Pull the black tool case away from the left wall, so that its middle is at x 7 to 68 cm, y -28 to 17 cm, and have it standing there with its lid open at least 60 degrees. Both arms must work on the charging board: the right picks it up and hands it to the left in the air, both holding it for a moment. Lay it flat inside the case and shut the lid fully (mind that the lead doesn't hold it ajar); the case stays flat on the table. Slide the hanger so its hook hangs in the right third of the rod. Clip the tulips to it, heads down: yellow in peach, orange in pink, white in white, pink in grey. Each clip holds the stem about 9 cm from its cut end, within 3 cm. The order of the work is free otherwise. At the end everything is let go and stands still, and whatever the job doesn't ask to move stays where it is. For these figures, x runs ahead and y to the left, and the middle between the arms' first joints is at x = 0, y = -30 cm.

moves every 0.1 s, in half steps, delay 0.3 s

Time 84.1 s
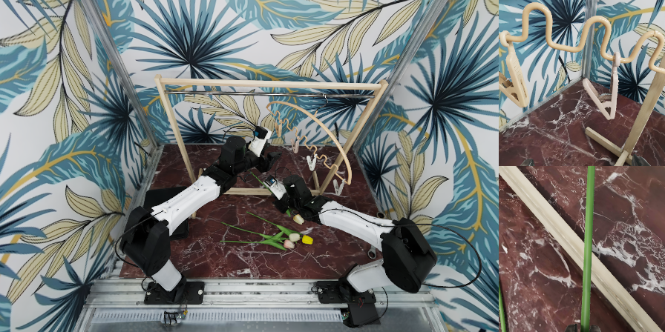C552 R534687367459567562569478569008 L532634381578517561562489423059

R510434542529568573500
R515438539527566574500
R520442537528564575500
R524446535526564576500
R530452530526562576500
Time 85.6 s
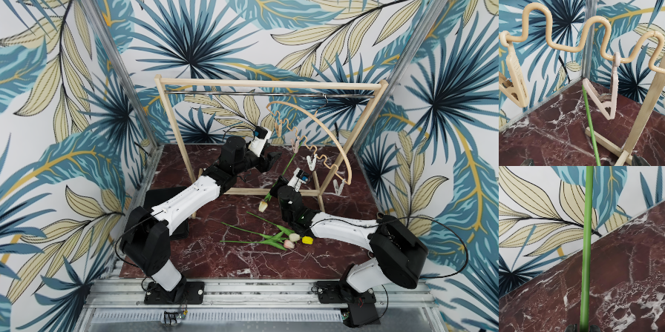C552 R542669377497522597583555490008 L532634381578517561562489423059

R504476505508504507500
R504474505510504506500
R504472507510504506500
R505472506510504506500
R503472505511504508500
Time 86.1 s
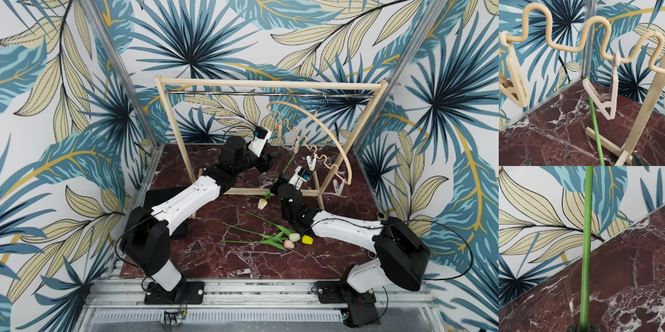C552 R542666377498521598582557489008 L532634381578517561562489423059

R503472505511504508500
R504472507511504508500
R505472506511504508500
R503472505511504508500
R503472505511504508500
R503472505511504508500
R505472506511504508500
R505472506511504508500
R503474505510504506500
R504476505508504507500
R504476505508504507500
R503474505508504507500 L511500504
R503472505508504507500 L521500510
R503470505508504507500 L545502523
R502466504508504507500 L565518533
R502468504507504505500 L559540533494498505500
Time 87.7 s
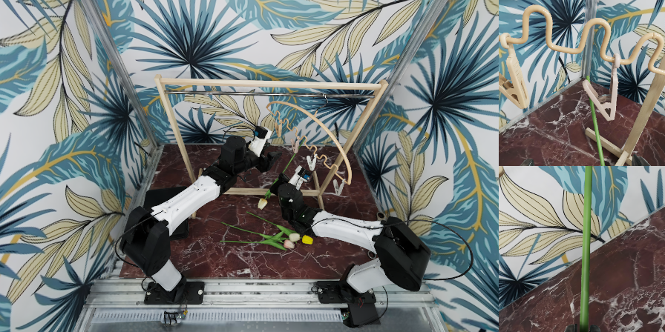C552 R542665377498521598581557489008 L532633381578516561562490423059

R502468504507502505500 L553554534491496509500
R502470504507502505500 L542548535491494509500
R499472503507502505500 L542536535495496507500
R499472503507502505500 L538542528493496508500
R499472503507502505500 L532552524491496509500
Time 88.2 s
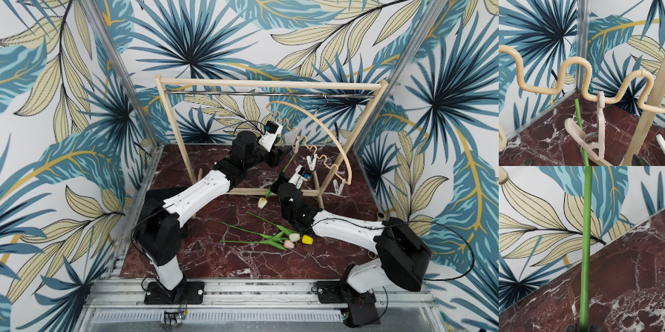C552 R542664377498520598581557489008 L541630384580512559560491421059

R500474504507502505500 L529556523489494510500
R500474504507502505500 L527554523489494510500
R500472504507502505500 L526552521489494510500
R502472504507502505500 L524552522489496510500
R500472504507502505500 L523554520489496510500
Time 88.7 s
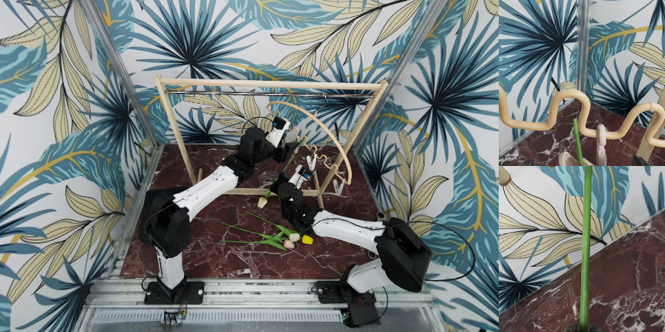C552 R542663377498520598581558490008 L547628387579511560561492421059

R502474504506502504500 L521556521489496510500
R502476504506502504500 L517558516489496510500
R502476504506502504500 L515556513489496510500
R502476504507502505500 L512556512489496510500
R500476504507502505500 L511554513491496509500
